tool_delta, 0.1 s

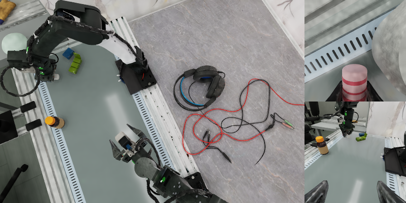R -117 737 62, -67 24 71, 72 -1 69, 81. L -477 856 338, -29 96 1, 6 1 100, 32. Camera 876, 0 97 25, 100 0 0

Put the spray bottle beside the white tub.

R500500500500500500499 L504500503499503502489
